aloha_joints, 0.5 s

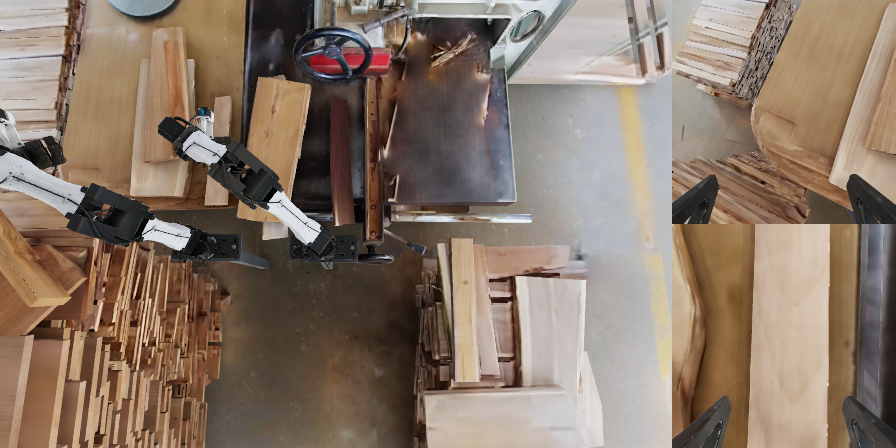R joints 54 125 91 -40 19 50, 319 167 29, 41 1 -91, 2 -100 0, 84. L joints 67 93 95 -61 18 41, 202 526 260, 47 34 -82, 39 -91 -15, 95. Camera -112 -217 1087, 17 0 -98, 1 -100 0
[1.169, 1.621, 1.655, -1.063, 0.309, 0.724, 1.00, 0.941, 2.189, 1.580, -0.700, 0.337, 0.875, 0.89]

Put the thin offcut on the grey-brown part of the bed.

[1.169, 1.621, 1.655, -1.063, 0.309, 0.724, 1.00, 0.946, 2.220, 1.536, -0.632, 0.350, 0.887, 0.90]
